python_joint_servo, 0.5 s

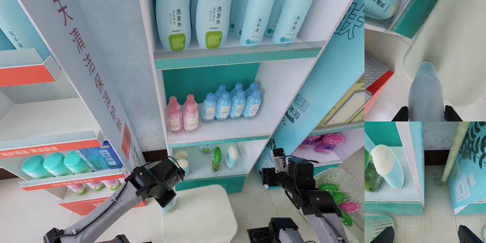R joints -6 36 44 -51 -3 -4, 220 -327 203, 74 -1 -67, -1 -100 0, 73. L joints -49 75 72 -73 2 4, 168 125 179, 13 -19 -97, -80 -60 1, 41. Camera -76 63 884, 68 -4 -73, -10 -99 -3
right.servo_j([-0.102, 0.622, 0.777, -0.884, -0.058, -0.063])
right.gripper.move(0.073)
left.servo_j([-0.856, 1.311, 1.257, -1.275, 0.036, 0.071])
left.gripper.move(0.041)

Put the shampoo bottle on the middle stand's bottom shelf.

right.gripper.move(0.074)
left.servo_j([-0.852, 1.127, 1.020, -1.025, 0.048, 0.064])
left.gripper.move(0.068)
